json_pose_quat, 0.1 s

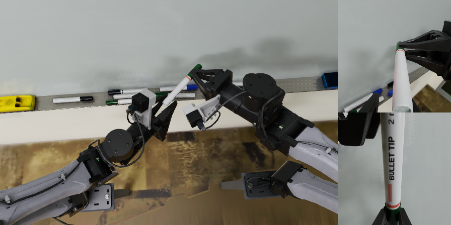R 282 -62 247, 69 68 -27, 19 19 96, 17. L 227 14 217, 72 -69 -9, -66 -72 23, 33. Camera 16 21 811, 29 -1 -96, -7 -100 -1
{"right": {"position": [0.282, -0.062, 0.247], "rotation": [0.234, 0.306, 0.734, 0.559], "gripper": 0.017}, "left": {"position": [0.227, 0.014, 0.217], "rotation": [0.323, 0.714, -0.193, 0.590], "gripper": 0.033}}

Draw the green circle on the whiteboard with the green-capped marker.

{"right": {"gripper": 0.000}, "left": {"position": [0.236, -0.001, 0.243], "rotation": [0.351, 0.689, -0.184, 0.607], "gripper": 0.034}}
